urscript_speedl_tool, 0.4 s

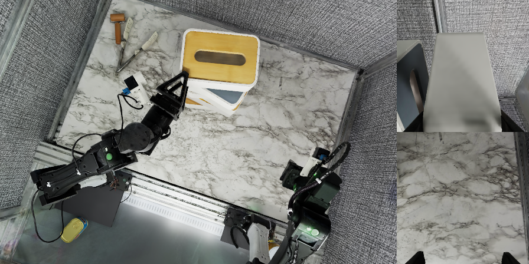R 313 882 -15, 21 83 52, 93 0 -37, 65. L -32 671 194, 54 0 84, 1 -100 -1, 60. Camera 1199, 0 99 10, 100 0 0

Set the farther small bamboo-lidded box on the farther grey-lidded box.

speedl(in_tool([0.000, 0.000, 0.000, 0.00, 0.00, 0.00]), a=5) # right
rq_move(77) # right
speedl(in_tool([0.007, -0.058, -0.001, 0.03, 0.03, -0.06]), a=5) # left
rq_move(135) # left
